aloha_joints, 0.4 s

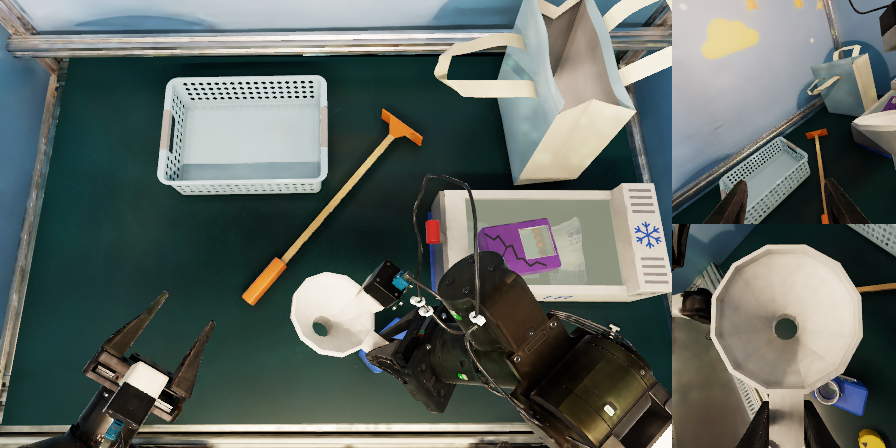R joints 43 71 79 -64 -27 2, 173 -50 278, 7 67 -74, 76 -51 -39, 22. L joints -33 20 30 -7 -1 21, 205 172 323, 84 -53 3, -49 -79 -36, 54. Camera 150 -1 853, 29 1 -96, 0 -100 -1
[-0.580, 0.354, 0.524, -0.126, -0.023, 0.359, 0.59, 0.744, 1.247, 1.376, -1.112, -0.474, 0.031, 0.23]

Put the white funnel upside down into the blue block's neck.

[-0.576, 0.356, 0.519, -0.127, -0.021, 0.360, 0.59, 0.852, 1.094, 1.254, -1.210, -0.176, -0.003, 0.00]
